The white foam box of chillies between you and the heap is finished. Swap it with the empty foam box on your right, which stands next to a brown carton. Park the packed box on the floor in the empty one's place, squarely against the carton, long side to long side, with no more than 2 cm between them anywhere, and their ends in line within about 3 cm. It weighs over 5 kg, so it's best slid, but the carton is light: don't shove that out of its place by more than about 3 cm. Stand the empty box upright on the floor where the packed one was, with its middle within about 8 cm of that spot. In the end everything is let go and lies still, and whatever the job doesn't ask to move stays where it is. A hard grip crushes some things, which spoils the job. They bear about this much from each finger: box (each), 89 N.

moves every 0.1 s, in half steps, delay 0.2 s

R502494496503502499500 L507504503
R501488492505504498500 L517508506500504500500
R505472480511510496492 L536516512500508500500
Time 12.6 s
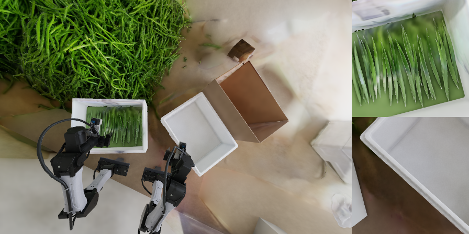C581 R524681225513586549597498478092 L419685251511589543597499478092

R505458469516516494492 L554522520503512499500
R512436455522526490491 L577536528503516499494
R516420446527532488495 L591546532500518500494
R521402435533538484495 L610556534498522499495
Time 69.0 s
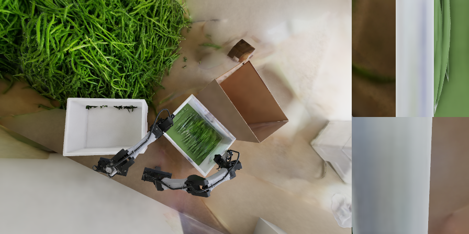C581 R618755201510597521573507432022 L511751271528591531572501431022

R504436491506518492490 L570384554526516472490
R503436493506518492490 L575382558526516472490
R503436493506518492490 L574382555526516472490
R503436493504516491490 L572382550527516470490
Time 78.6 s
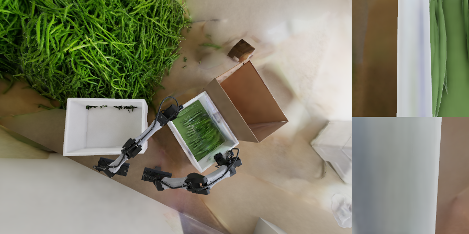C581 R618755201511599511556503417022 L528750293546583531555500417022

R507522567 L474484556505498494490
R507524567 L474484556505496494490
R504526568502498496490 L472484557505496494490
R502528569 L471484559508494493490
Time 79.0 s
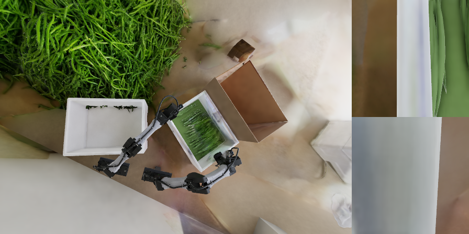C581 R618754202511599510556502417022 L528750293547583529554499416022

R502530569501498494490 L471484559508494493490
R500534568499498493490 L471484559508494493490
R500534568 L471484559508494493490
R498536567 L471484559508494493490
R498536567 L471484559508494493490
R496538566 L471484559508494493490
R500500500500500500490 L500500500500500500490
hold
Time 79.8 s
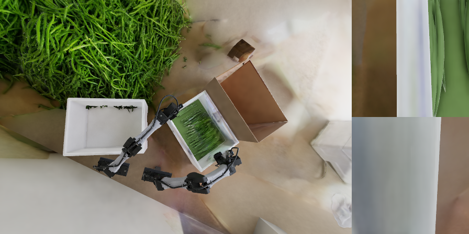C581 R618755202511599510556502417022 L528751293547583529554499416022

R502502505 L497500503
R502502505 L495500502
R502502505 L493500501
R502502505 L492500499
R502502505 L490500498
R502502505 L489500495
R502502505 L487500494
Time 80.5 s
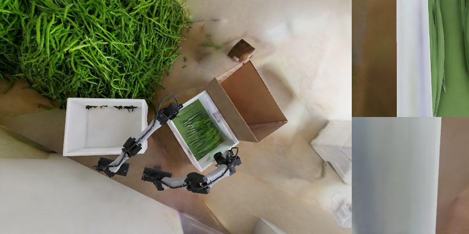C581 R618755202511599510556502417022 L528751294547583529554499416022

R502502505 L487500494
R502502505 L487500494
R502502505 L487500494
R502502505 L487500494
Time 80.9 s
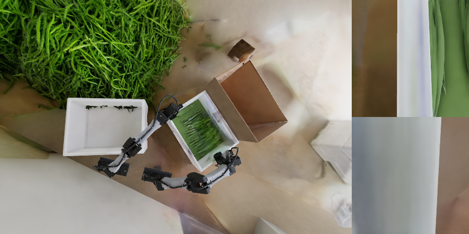C581 R618755202511599510556502417022 L528750294548583530554499416022

R502502505 L489500495
R502502505 L489502495
R502502505 L489500495
R502502505 L489500495
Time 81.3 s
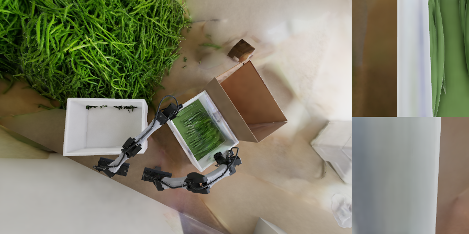C581 R618755202511599510556502417022 L528750294548583530554499416022

R502502505 L489500495
R502502505501500498540 L489500495499500502539
R502502505501500498540 L489500495499500502539
R496504500497498501529 L478512486492500507528
R483536484487494509500 L464556477483496519500
R479560477483494514500 L462588478479494521500
R480560476483494514500 L469582486483494519500
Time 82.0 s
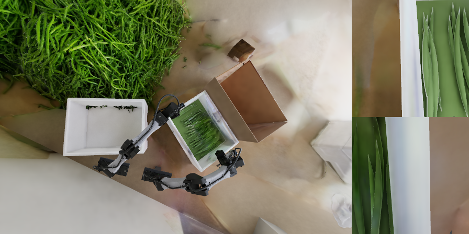C581 R621747206519597517554504416060 L532739296556575535552501414059

R483558479485494513500 L480562495490494513500
R486542483490494508500 L487538499495494506500
R488516488495496502500 L490522498498496504500
R491478491501498494500 L492486499504496495500
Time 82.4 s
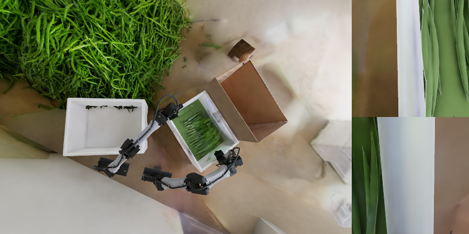C581 R619751204515598514555503416060 L528745293551580530552499415059

R494444493507500485500 L497446503510496487500
R493398490514500474500 L486406496515498481500
R497358488518500464500 L482376492518498475500
R486344483522500462500 L476350489521498468500
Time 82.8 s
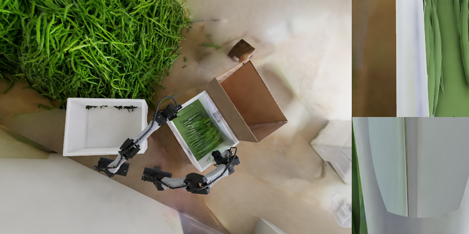C581 R616755203513598512556503417060 L527748292551580531553499415059

R475352478523500464500 L475334482523500464500
R466378469521502472500 L473348477519502467500
R466398469522502477500 L473368472516502470500
R473422477517500481500 L480402476513502477500
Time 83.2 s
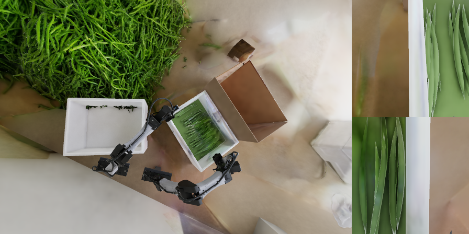C581 R613734201531593520557499418060 L522732291560569540554501416059

R481438483516500485500 L485426480507502484500
R492456490511500490500 L495444487506502487500
R495470491510500493500 L501452492505502489500
R499474493507500494500 L502452495505502489500
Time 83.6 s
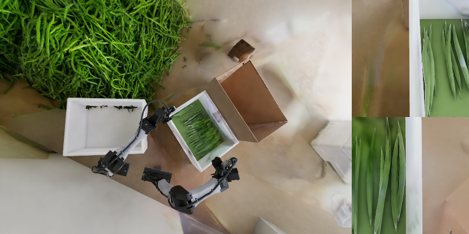C581 R609725198538589525557499418060 L518722288565562543554501416059

R499474493507500494500 L504452495505502489500
R499472493508502493500 L504452495505502489500
R499472493508502493500 L504450495505502489500
R501474494505502494500 L504456495504500491500
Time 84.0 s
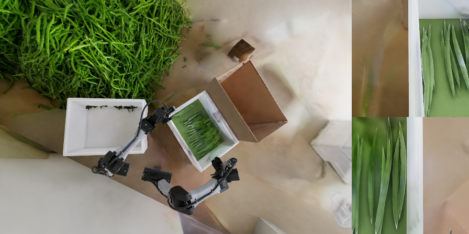C581 R608724198538589526557500418060 L517722288566562543554500416059

R501482498 L503470497502500495500
R502494501 L503490499
hold
hold
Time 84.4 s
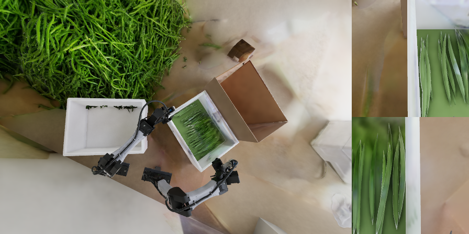C581 R608721197540587528557500418060 L518716287569558544554500416059

hold
hold
hold
hold
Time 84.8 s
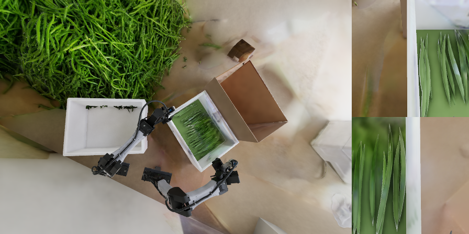C581 R608721197540587528557500418060 L518716287569558544554500416059

hold
hold
hold
hold
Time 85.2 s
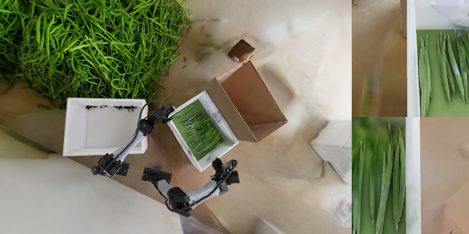C581 R608721197540587528557500418060 L518716287569558544554500416059

hold
hold
hold
hold
